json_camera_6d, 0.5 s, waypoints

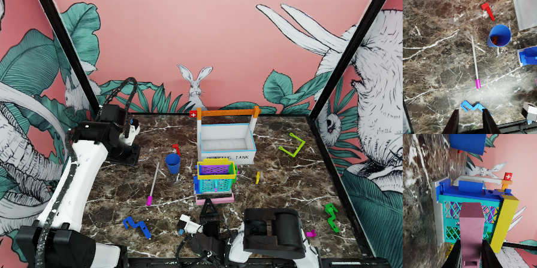R 27 259 842, -5 -71 70, -7 -70 -71, 22. L -233 85 756, 7 36 93, 98 16 -13, 26. Camera 887, 1 -64 -76
{"right": {"position": [0.027, 0.259, 0.842], "rotation": [-0.996, 0.086, 0.017, -0.072, -0.696, -0.714], "gripper": 0.022}, "left": {"position": [-0.233, 0.085, 0.756], "rotation": [0.195, -0.919, 0.342, 0.978, 0.158, -0.134], "gripper": 0.026}}

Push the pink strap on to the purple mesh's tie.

{"right": {"position": [0.029, 0.247, 0.849], "rotation": [-0.999, 0.029, -0.038, 0.008, -0.678, -0.735], "gripper": 0.007}, "left": {"position": [-0.233, 0.086, 0.756], "rotation": [0.194, -0.919, 0.343, 0.979, 0.156, -0.134], "gripper": 0.026}}
